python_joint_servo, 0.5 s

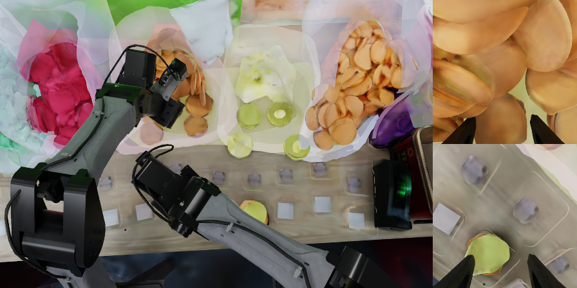R joints 54 102 70 -40 4 9, 235 83 60, 22 22 -95, 70 -72 0, 61. L joints -12 120 85 -33 11 24, 460 104 28, 32 -25 -91, -62 -78 0, 63. Camera 149 -6 761, 27 -1 -96, -5 -100 -1
right.servo_j([0.940, 1.781, 1.229, -0.692, 0.061, 0.157])
right.gripper.move(0.061)
left.servo_j([-0.210, 2.092, 1.492, -0.578, 0.192, 0.422])
left.gripper.move(0.063)

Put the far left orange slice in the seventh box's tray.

right.servo_j([0.724, 1.760, 1.295, -0.816, 0.019, 0.053])
right.gripper.move(0.064)
left.servo_j([-0.207, 2.105, 1.498, -0.571, 0.196, 0.418])
left.gripper.move(0.064)
